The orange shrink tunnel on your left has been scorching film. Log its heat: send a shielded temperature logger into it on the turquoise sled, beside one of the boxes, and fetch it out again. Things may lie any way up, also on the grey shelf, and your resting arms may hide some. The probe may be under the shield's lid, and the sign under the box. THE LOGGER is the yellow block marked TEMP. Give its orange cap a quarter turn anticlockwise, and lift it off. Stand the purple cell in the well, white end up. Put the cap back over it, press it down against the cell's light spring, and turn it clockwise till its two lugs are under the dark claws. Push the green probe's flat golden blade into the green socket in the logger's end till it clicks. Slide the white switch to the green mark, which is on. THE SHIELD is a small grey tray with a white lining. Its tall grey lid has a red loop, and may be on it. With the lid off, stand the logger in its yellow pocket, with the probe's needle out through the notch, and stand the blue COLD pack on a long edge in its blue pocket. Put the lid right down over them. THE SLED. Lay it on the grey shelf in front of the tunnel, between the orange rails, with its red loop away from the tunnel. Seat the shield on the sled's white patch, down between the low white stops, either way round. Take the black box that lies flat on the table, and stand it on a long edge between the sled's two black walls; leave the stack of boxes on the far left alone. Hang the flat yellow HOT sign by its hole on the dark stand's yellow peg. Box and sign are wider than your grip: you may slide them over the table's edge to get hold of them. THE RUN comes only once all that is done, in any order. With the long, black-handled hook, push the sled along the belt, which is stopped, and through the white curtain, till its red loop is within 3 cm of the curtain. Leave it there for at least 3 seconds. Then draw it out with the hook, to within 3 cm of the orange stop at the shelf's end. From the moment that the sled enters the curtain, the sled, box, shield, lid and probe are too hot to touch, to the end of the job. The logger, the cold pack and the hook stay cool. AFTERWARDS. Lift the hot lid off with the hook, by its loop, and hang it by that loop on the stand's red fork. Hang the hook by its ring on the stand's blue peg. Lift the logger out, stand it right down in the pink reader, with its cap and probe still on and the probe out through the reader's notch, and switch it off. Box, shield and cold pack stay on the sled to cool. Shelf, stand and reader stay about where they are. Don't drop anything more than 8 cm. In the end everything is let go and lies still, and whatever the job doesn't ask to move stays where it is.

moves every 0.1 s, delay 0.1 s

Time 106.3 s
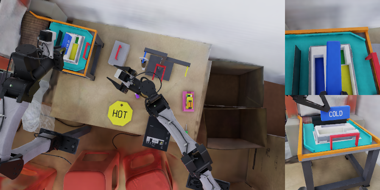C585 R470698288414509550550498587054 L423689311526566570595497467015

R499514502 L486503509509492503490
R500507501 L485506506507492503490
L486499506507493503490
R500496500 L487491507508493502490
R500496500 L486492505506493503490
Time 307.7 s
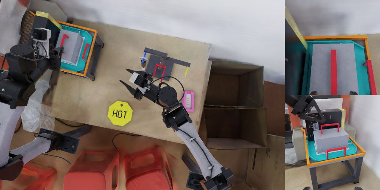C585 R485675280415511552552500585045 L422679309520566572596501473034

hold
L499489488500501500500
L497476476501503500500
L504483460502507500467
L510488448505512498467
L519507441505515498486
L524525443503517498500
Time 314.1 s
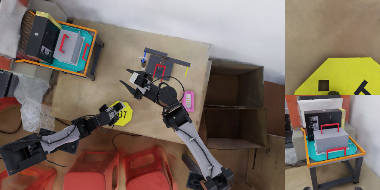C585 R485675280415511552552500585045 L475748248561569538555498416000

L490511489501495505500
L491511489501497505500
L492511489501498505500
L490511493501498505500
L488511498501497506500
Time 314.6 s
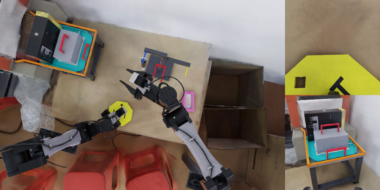C585 R485675280415511552552500585045 L477748242562569537553497415000

L479511503499497510500
L471510503498498513500
L476489508500497509500
L483467513501497503500
L490469511502498501500
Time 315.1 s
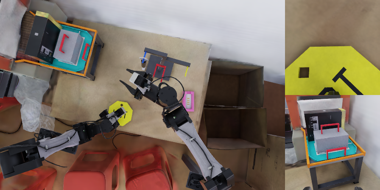C585 R485675280415511552552500585045 L474746243559572537555499416000

L493482506
L489503500500501506500
L486511498499501508500
L489509499500501506500
L490507499500500505500
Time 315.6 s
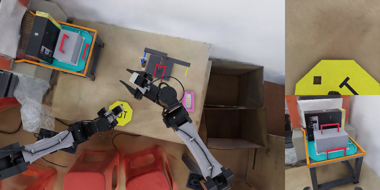C585 R486675280415510552552500585045 L474739245560569540556498417000

L492505500500500504500
L493503500
L495501501
L498500501
hold
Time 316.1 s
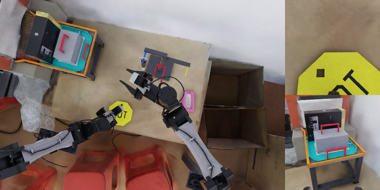C585 R486675280415510552552500585045 L472740245557572539556501417000

hold
hold
L496494513501502498500
L493488526502505497500
L494487526502506497500
L494495525502505498500
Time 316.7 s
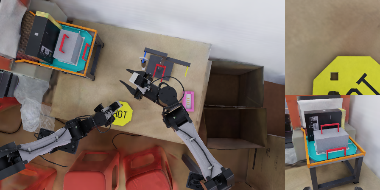C585 R486675280415510552552500585045 L469738252557571541557501418000

L495502522501503498500
L495505523501501498500
L499509516
L506514506501503498500
L509516500501504497500
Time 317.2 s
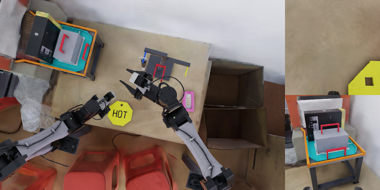C585 R486675280415510552552500585045 L465739261556571543559502419000

L508517499500503497500
L506516499500502497500
L506513500500502497500
L506512500500502497500
L505510500
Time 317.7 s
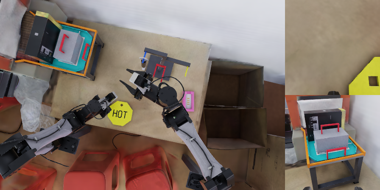C585 R486675280415510552552500585045 L465745260557571541557502418000

L504510499500501498500
L503510498500501499500
L502512497499501500500
L502512497
L502510497
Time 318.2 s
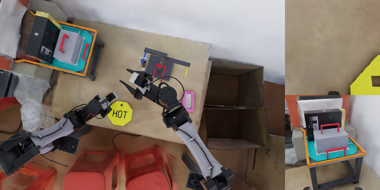C585 R486675280415510552552500585045 L465747260557571541557502418000

L503507498
L503506498
L503505498
L503506498
L502505498
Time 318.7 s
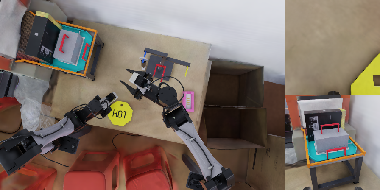C585 R486675280415510552552500585045 L465749260557572541557502418000

L502502498
L502500499
L501500498
L501501499
hold
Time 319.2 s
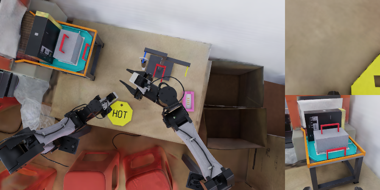C585 R486675280415510552552500585045 L465749260557571541557502418000

hold
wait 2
L500502499
L500504498
L501504496500499500500
L501504495499498501500
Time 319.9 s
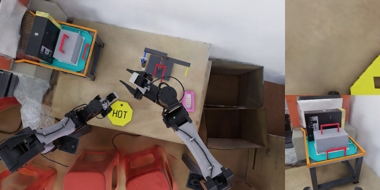C585 R486675280415510552552500585045 L466749260558570541557501418000

L502504492
L501504491499497502500
L501504490499496502500
L500504490500496502500
L499504490500495503500
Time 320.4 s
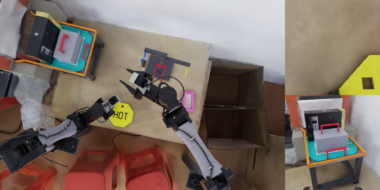C585 R486675280415510552552500585045 L469749256560570539555499416000

L499504489500495503500
L498504488500495503500
L497505489500495503500
L496505490500495503500
L497505490500495504500
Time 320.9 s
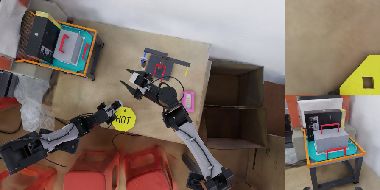C585 R486675280415510552552500585045 L472749250561570539555499416000

L497505489500495504500
L497505489500495504500
L496505491500495504500
L495506493500495505500
L496505493500496505500
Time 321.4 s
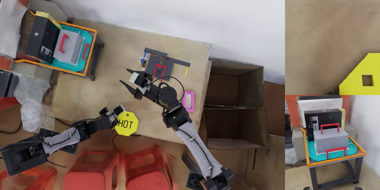C585 R486675280415510552552500585045 L475749245561569538554498416000

L498505491500497505500
L497505494500498505500
L495505498500497505500
L486505502499498508500
L479504503498499512500
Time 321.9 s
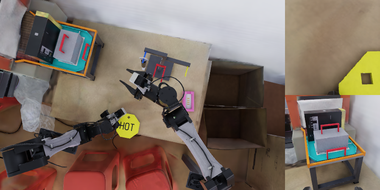C585 R486675280415510552552500585045 L476749242562569538554498416000

L482483508499498508500
L489462513501497504500
L495464512502497501500
L501472509
L497491504
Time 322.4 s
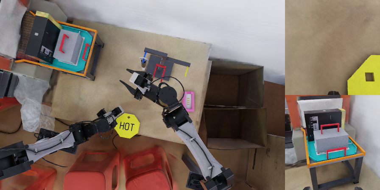C585 R486675280415510552552500585045 L473742244560570539556499417000

L495497503500500504500
L498494504
L499492505
L501491504
L503490503
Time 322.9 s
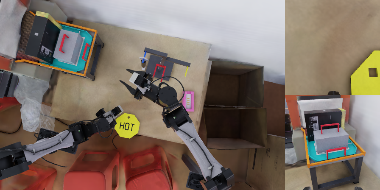C585 R486675280415510552552500585045 L471742244557573539556500417000

L502493502
L501497501
hold
hold
hold
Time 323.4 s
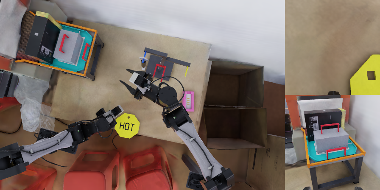C585 R486675280415510552552500585045 L472740245557572539556501417000

L492496493513503510540
L483493486526507520540
L482484474535511524540
L481478470539512525520
L480474471541511522512
L479472472543510520500
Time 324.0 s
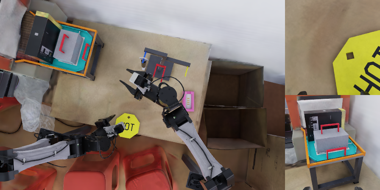C585 R486675280415510552552500585045 L471735232553569549537533413057

L480474471545509518500
L483475471546509515500
L491482470547510512500
L496491471548510510500
L500507476547509508500
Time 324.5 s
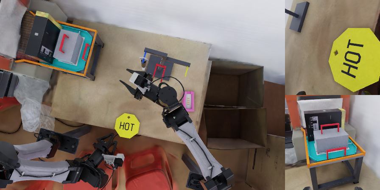C585 R486675280415510552552500585045 L469728212557551564509574433058

L503516479545509506500
L504520488538506504500
L506517492530505500500
L507510496522503496500
L506507497518502495500
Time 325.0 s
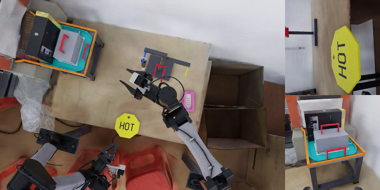C585 R486675280415510552552500585045 L471738205561529573489595471058

L503507499516502495500
L500507500515501496500
L497510502514502498500
L494513503514502500500
L492512506512501500500
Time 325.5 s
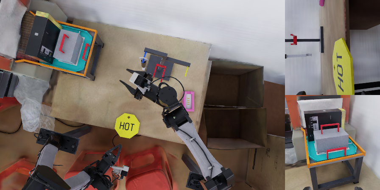C585 R486675280415510552552500585045 L475742203565520573491598482058

L493508507509499500500
L494504508507499498500
L493504509507498498500
L492507511507498499500
L491507513507497500500
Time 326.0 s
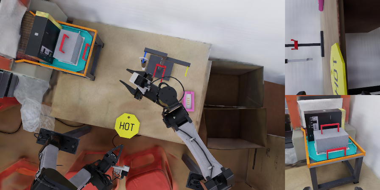C585 R486675280415510552552500585045 L476745202567517572490598485058

L491507514507497500500
L490508514506497500500
L489510514506497501500
L488510515506497501500
L488509513506497501500
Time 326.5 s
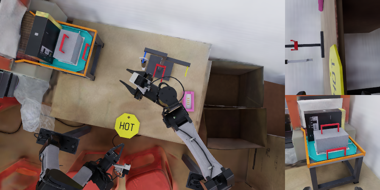C585 R486675280415510552552500585045 L477746203567516572491599487058

L487508512506497501500
L487506510505497501500
L487505510505497501500
L487505511505497501500
L487505511505497501500
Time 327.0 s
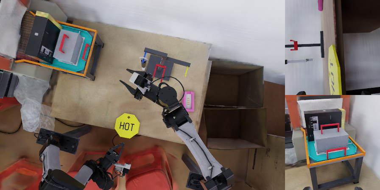C585 R486675280415510552552500585045 L477747204567516572491599487058

L488504509505497501500
L492501506504498500500
L496499503
L498499502
hold
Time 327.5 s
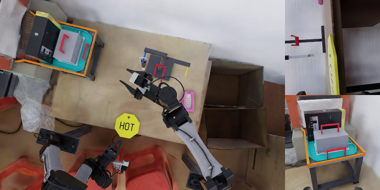C585 R486675280415510552552500585045 L474748207565513574490599491058

hold
hold
hold
hold
L503500501
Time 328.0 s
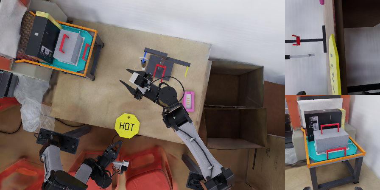C585 R486675280415510552552500585045 L474748207566512575491599492058

L506498502499501500500
L507498504
L509498504
L511500504498503500500
L513501504498504500500
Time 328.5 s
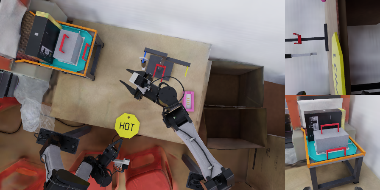C585 R486675280415510552552500585045 L475747209564511576491599493058

L514502505497504500500
L516500503497505499500
L516499501496505499500
L513500498497505499500
L512501498497505499500
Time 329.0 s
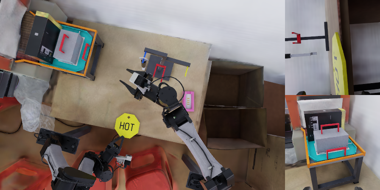C585 R486675280415510552552500585045 L477747213563510577491599494058

L511502499497504500500
L511503502497504500500
L511502501497503499500
L511502498497504499500
L511502495496505499500
